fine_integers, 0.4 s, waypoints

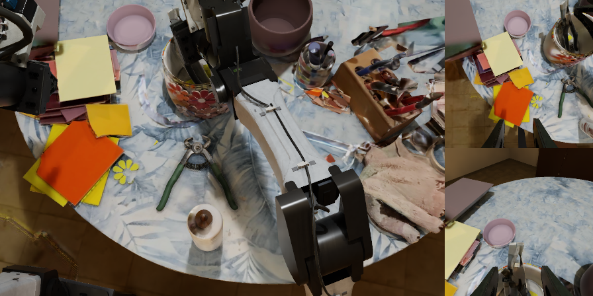R 522 106 193, 65 60 -46, 68 -74 0, 47. L 304 266 293, 50 -2 -87, -2 -100 1, 32. Camera 60 -55 870, 32 7 -94, 20 -98 0
52205,10625,19285,-22399,-8668,-13589,4736,30427,26553,29342,30180,-283,8020,3182

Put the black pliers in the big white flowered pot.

50952,9512,19723,-22625,-8797,-13378,4728,30420,26546,29359,30172,-290,8041,3184
